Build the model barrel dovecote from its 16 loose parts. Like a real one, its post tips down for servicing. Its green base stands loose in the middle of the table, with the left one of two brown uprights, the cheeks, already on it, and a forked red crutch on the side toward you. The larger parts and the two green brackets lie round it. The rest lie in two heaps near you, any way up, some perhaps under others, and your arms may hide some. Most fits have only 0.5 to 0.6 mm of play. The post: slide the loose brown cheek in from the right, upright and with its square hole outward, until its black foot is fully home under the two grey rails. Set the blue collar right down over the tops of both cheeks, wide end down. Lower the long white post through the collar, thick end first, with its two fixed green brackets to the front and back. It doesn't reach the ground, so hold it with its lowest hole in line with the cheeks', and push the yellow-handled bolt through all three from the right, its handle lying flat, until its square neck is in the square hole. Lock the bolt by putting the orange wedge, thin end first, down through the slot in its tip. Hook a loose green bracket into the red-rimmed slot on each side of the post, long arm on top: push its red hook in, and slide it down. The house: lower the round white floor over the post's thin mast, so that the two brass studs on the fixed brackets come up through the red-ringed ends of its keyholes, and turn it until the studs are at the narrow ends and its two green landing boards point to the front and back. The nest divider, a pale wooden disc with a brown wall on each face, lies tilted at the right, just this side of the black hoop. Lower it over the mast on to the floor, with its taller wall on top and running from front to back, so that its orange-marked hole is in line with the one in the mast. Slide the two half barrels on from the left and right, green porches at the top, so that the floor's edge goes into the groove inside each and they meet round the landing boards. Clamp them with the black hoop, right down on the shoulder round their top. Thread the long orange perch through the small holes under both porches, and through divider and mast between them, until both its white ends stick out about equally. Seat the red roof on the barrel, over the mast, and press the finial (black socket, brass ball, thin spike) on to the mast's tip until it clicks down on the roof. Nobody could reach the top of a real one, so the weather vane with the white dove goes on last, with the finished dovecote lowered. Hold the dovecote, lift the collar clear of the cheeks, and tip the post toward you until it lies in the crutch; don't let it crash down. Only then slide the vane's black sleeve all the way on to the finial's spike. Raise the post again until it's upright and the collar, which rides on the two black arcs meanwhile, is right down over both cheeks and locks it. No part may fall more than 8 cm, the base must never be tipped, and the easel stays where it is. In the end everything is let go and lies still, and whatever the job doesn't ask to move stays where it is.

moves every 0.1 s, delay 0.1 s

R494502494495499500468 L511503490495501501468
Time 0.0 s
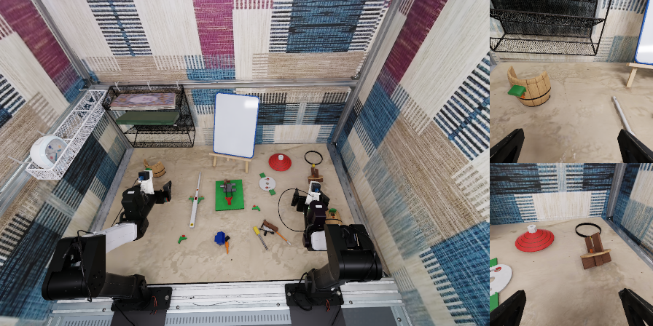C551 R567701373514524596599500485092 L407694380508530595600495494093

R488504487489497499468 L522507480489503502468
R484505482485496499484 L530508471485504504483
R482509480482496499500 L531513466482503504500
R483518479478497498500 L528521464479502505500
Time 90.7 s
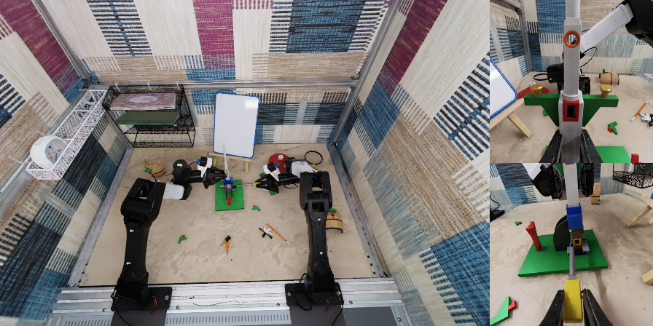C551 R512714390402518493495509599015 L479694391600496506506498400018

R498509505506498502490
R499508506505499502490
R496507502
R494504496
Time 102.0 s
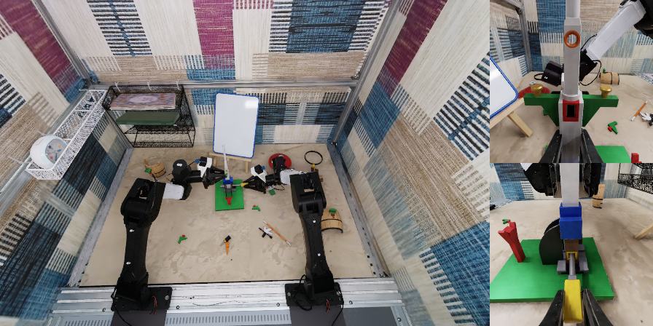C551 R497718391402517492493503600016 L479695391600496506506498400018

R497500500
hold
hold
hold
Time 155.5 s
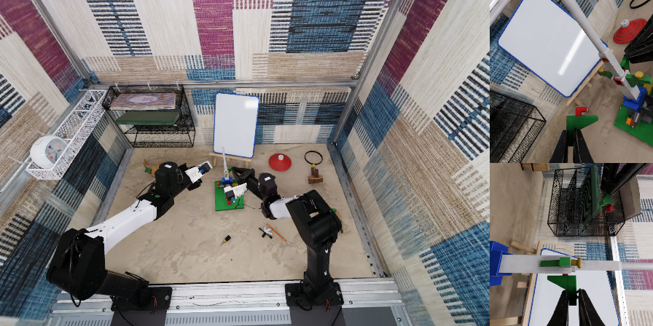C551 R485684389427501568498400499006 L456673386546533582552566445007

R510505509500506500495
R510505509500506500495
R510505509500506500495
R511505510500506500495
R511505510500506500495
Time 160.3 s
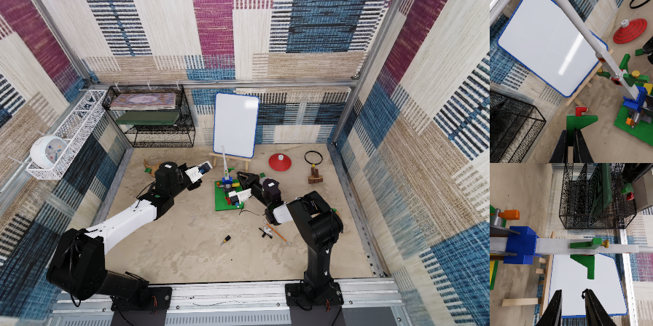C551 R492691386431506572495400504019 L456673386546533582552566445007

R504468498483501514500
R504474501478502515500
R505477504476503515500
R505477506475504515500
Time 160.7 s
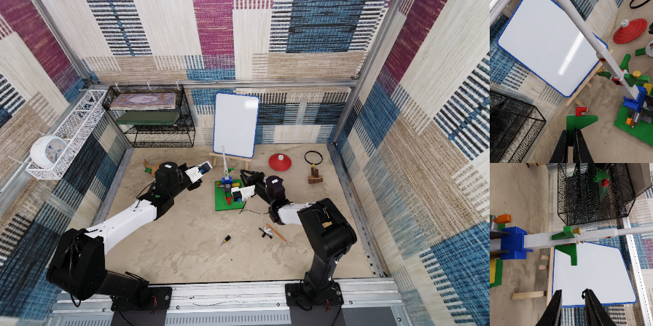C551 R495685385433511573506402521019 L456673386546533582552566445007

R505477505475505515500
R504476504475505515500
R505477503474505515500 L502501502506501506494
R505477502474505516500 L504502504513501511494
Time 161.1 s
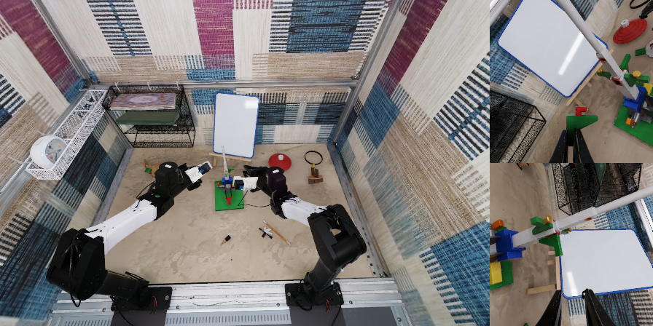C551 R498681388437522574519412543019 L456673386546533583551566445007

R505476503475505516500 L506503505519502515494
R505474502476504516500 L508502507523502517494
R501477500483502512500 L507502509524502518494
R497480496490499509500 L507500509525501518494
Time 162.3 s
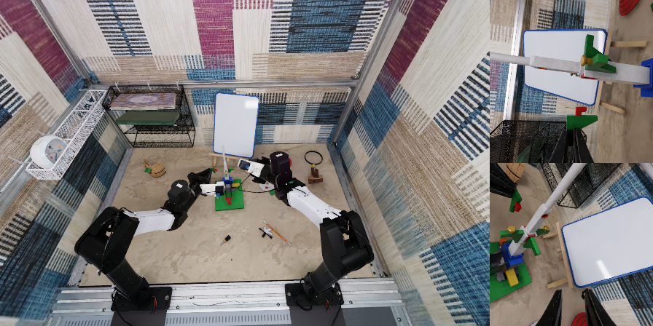C551 R502674390438535571537434565019 L463682388544510589508599485007

L509496502513500508494
L512499502511501507494
L508500502508500505494
L507497503506499503494
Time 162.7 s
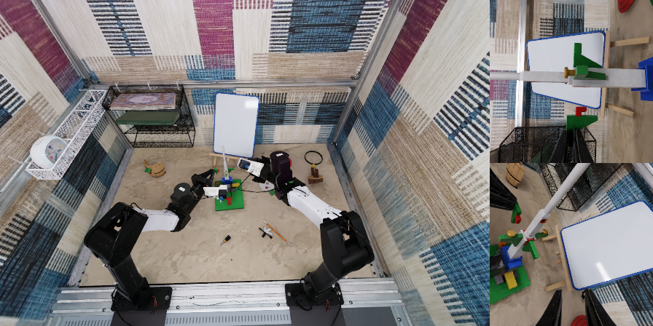C551 R502673390437533571537433564019 L466684388545505589500600494007

R501502501 L507495504505499501494
R500503500 L510496504504499500494
R500503500 L511496505503499500494
R501503500 L509495506503499500494
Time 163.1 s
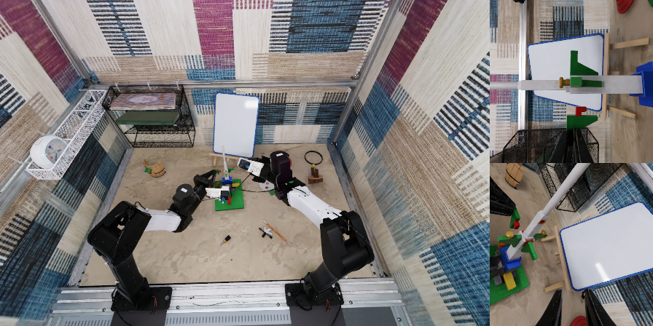C551 R502672390437533571538433564019 L468684387545504589498600496007

R501503500 L506495505503499500494
R501503500 L503498505
R501503500 L502500505
R501503500 L502499504
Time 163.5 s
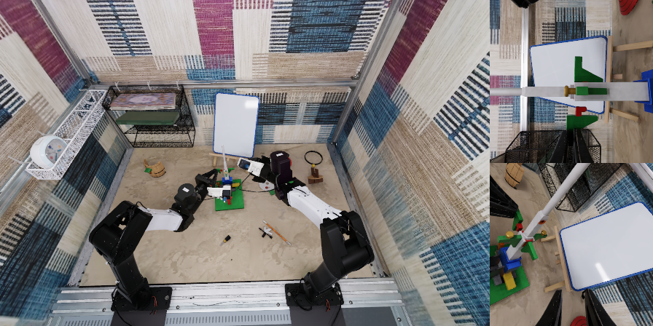C551 R502672390437533571538433564019 L469683388545503589498600498007

R501503500 L502499504
R500503500 L502498503
R500503500 L502497502
R501503500 L501497501
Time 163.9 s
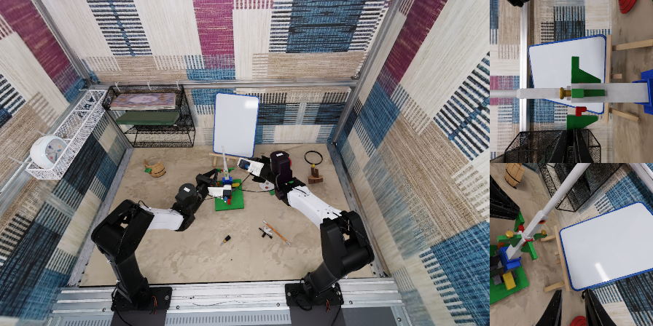C551 R502672390437533571537433564019 L469683389544503590498600498007

R500503500 L500498501
R500502500
R500502500
R500503500
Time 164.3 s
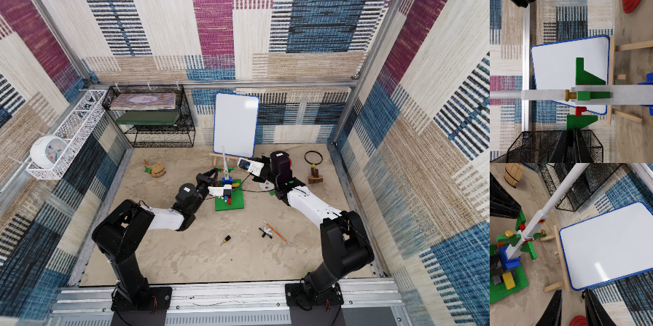C551 R502672390438533571537433564019 L469682389544501590498600499007

R500503500
R500503500 L500501500500500499494
R500502500 L500502500500501497494
R500502500
R500502500
R500502500
hold
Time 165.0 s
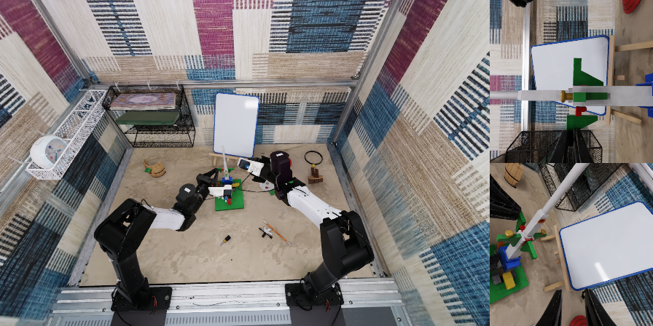C551 R502672390438533571537433564019 L470683389544500590499600500007

hold
hold
hold
L500502499
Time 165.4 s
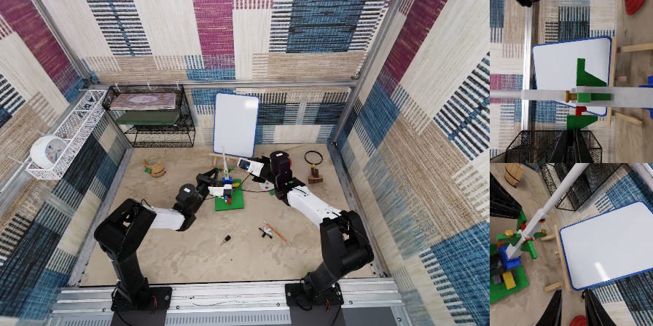C551 R502673390438533571537433564019 L470683389545500590501600500007

hold
hold
hold
hold
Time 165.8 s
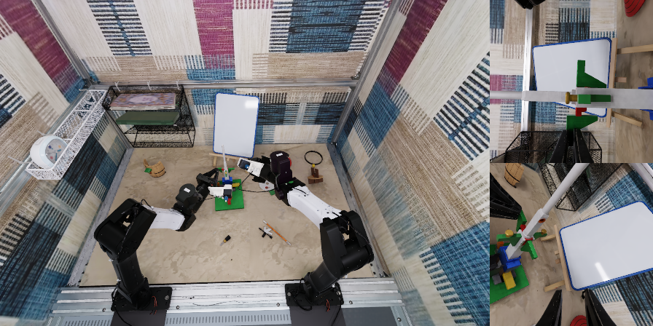C551 R502673390438533571537433564019 L470683389545500589501600500007

hold
L499502499
L499503499
L499502499
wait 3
L502500501
L504500501
L505500502
L507499502
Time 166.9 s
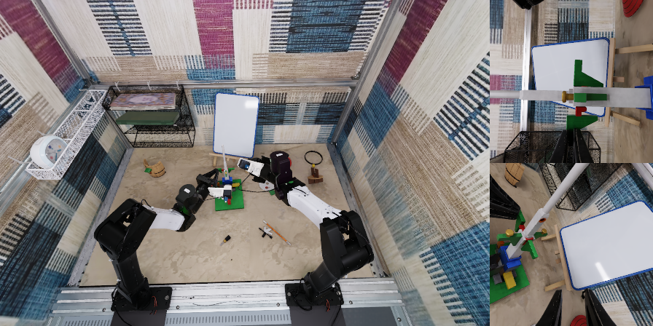C551 R502673390438533571537433564019 L470683388545500589501600499007

L505498503
L505496503
L504496503
L504496503
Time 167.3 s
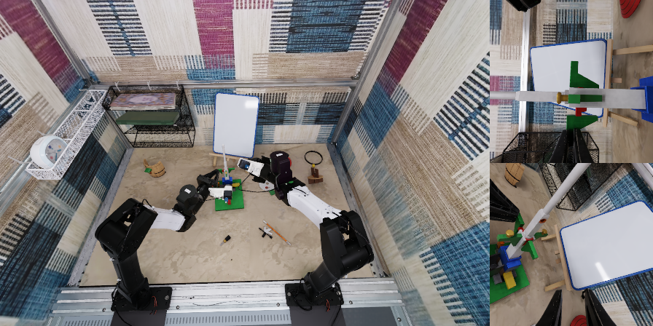C551 R502673390438533571537433564019 L470684388546501589501600499007

L504496503
L504496502
L503498501
hold
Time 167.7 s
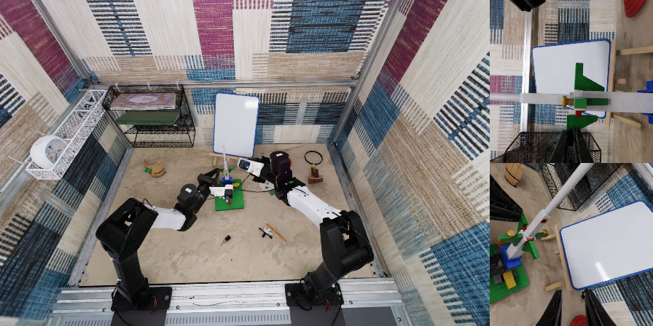C551 R502673390438533571537433564019 L471683389545500589501600500007

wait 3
L501500501
L503500501499501501494
L505499500
L506499500
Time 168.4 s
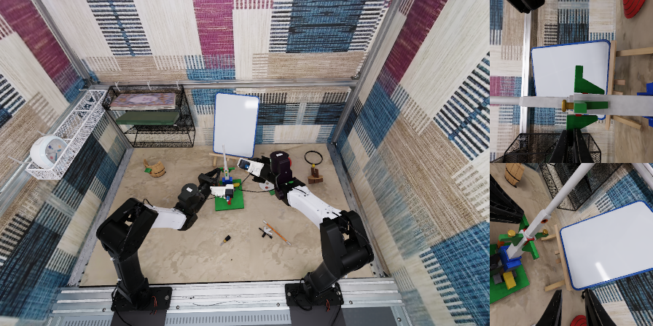C551 R502673390438533571537433564019 L472683389545500589501600499007

L504499499
L502499499
L501502499
L501504500
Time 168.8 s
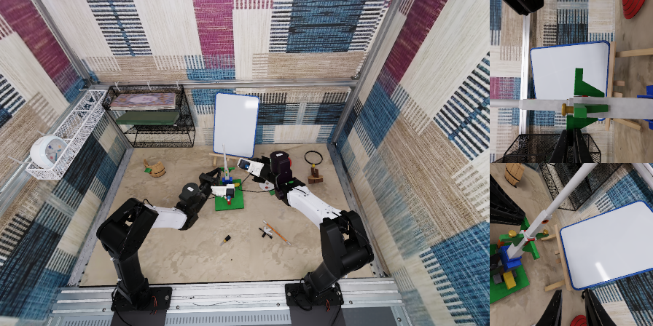C551 R502673390438533571537433564019 L472683389545501589501600499007

L500506500
L500508500
L499507500
L499507499
L499507499
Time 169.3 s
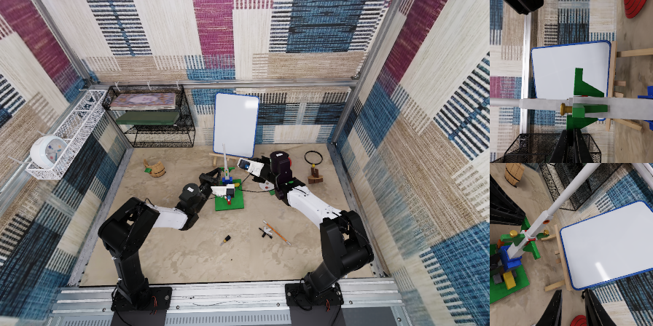C551 R502673390438533571537433564019 L472683390545500589501600500007

L499506499
L499506499
L499506498
L500506498
L500506498
L500506498
L500506498
L500504498
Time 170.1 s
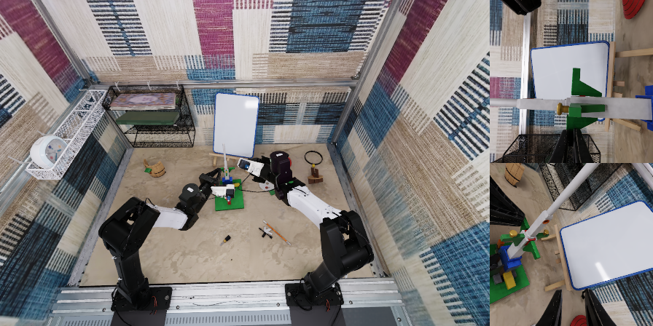C551 R502673390438533571537433564019 L472684390545500589501600499007

hold
hold
hold
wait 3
R509512497496505505520 L500500500500500501514
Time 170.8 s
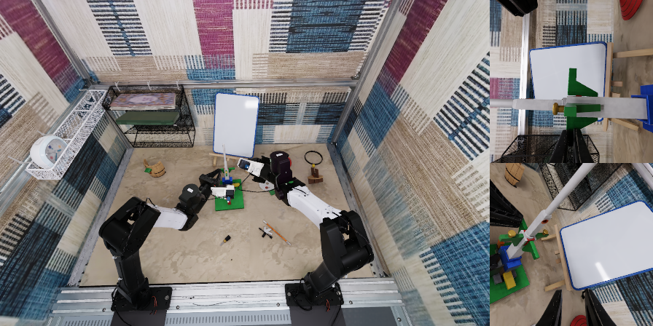C551 R502673390438533571537433564019 L472685389546501589501600499007

R518524495492510509520 L500500500499500501514
R517523494492510509511 L500500500499500500511
R521517497492514512500 L498496499
R524509499494516516500 L497494498
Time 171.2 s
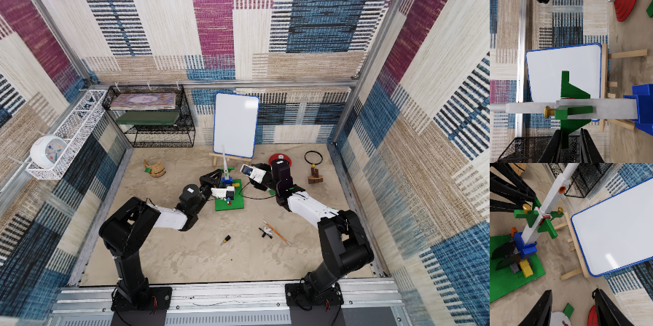C551 R505684387440539570543442569039 L473686389547503588499600497019

R520504500497514514500 L497494497
R523506499496515514500 L495494495
R523505500496516515500 L494494492
R520503500497514513500 L494494493
